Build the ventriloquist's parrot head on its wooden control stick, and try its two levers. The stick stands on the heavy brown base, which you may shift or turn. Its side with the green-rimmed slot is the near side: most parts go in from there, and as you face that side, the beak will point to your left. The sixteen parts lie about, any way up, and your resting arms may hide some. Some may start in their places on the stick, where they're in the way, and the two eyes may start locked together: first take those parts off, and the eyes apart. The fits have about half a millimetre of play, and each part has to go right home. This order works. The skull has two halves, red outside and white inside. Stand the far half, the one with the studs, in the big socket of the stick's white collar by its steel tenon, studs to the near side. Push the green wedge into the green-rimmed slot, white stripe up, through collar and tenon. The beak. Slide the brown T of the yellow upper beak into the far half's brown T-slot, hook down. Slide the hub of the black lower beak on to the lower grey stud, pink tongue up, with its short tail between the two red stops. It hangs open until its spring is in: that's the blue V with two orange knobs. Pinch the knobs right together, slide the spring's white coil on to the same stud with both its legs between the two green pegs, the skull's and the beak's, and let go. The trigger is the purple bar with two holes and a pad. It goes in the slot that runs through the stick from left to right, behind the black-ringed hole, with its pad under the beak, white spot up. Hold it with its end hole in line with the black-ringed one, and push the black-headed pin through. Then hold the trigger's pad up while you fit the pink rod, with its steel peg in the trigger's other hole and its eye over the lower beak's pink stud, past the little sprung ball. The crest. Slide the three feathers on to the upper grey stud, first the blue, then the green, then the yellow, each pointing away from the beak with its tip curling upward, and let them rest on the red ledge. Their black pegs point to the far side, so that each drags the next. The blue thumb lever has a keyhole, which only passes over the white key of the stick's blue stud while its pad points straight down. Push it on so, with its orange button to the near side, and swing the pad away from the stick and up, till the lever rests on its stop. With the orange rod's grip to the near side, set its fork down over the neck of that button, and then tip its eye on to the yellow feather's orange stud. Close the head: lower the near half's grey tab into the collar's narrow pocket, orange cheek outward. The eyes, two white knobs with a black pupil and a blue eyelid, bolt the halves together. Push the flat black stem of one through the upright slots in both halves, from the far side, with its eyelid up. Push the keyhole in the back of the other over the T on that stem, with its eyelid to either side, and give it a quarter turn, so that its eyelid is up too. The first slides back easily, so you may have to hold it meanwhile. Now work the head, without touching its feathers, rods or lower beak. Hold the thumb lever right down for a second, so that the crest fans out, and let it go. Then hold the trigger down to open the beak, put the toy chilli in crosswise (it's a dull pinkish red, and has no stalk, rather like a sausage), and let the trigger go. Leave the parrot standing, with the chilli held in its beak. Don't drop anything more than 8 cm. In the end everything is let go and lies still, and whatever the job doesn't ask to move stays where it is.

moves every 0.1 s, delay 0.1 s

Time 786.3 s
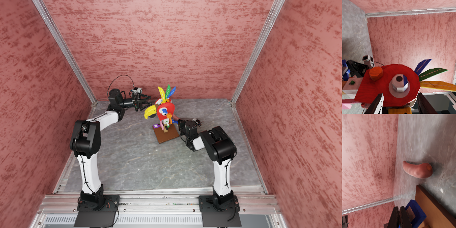C551 R512702403462528588511596474000 L470655403599498515499400494044

R500511496497501499500
R500511496497500499500
R500511496497500499500
R499511496496500499500
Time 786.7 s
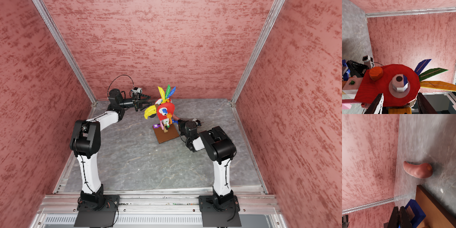C551 R512702403462527589510596475000 L470655403599498515499400494044

R500511496496500499500
R500510497496500499500
R500510496496499499500
R500510496496499499500
